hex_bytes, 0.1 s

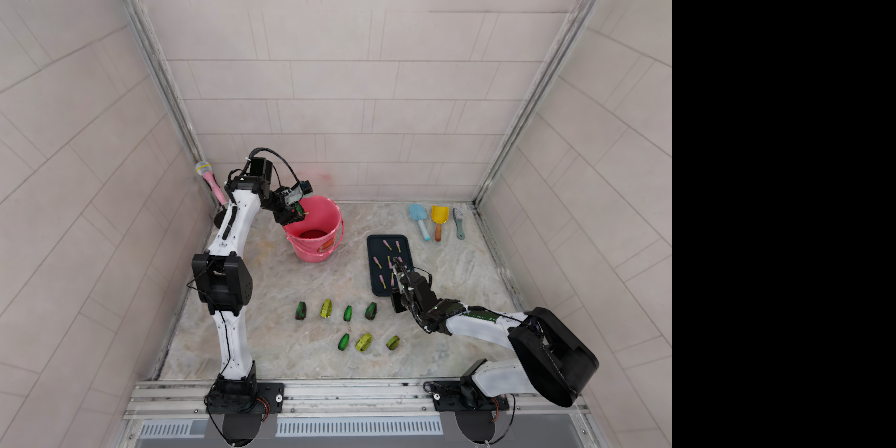R 209 848 426, -20 71 68, -95 1 -30, 22. L -121 663 617, 54 75 38, -33 -23 92, 61. Camera 892, 0 76 65, 100 0 0

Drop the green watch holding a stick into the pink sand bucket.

8027F97FD7F77EF803C318067FE80380080080075C
